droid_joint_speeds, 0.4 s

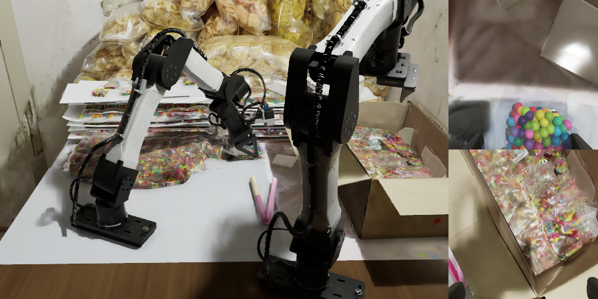R joints -13 76 98 -83 -5 -11, 275 -277 319, 48 -2 -88, -2 -100 2, 94. L joints -13 126 87 -28 23 42, 467 57 21, 26 -46 -85, -86 -51 1, 64. Camera -629 -319 642, 81 35 -48, 40 -92 0

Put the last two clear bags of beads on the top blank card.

[0.00, 0.00, 0.00, 0.00, 0.00, 0.00, 0.00, 0.00, 0.01, 0.03, -0.03, -0.01, -0.02, 0.31]
